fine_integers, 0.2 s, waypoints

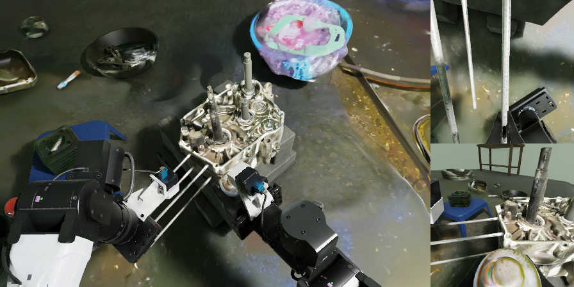R 245 23 250, 73 68 -12, 69 -73 6, 46. L 157 173 213, 21 -13 -97, -60 -80 -3, 5. Camera -15 -7 738, 58 10 -81, 6 -99 -8
24454,2329,25006,-19024,-8177,-17198,4601,15690,17283,21307,29050,-9826,3671,498

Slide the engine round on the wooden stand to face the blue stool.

24431,2624,24742,-18990,-8153,-17244,145,13927,14541,20999,28407,-9346,3566,0
